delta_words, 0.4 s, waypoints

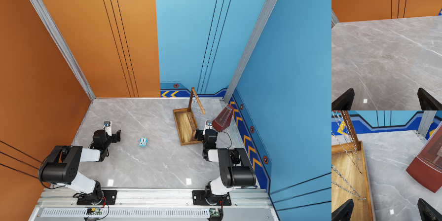R 256 811 506, 13 43 89, 99 0 -14, 93. L -368 820 509, 0 44 90, 100 6 -3, 93. Camera 881, -1 77 64, 100 1 0

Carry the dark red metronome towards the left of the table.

R right 37 up 31 away 8 tipaway 4 cw 10 tipright 2
